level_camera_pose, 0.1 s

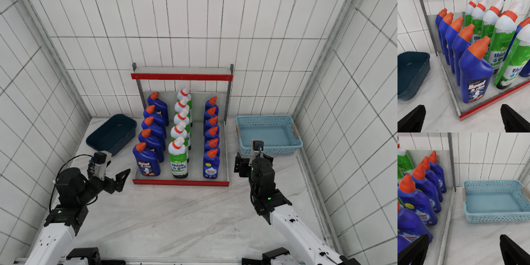R 194 691 471, 2 31 95, 100 0 -2, 86. L -298 691 420, 41 32 86, 90 0 -43, 86. Camera 900, 0 76 65, 100 0 0
R549673368502531595600500498086 L425673355541532586590500457086

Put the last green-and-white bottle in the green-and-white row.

done
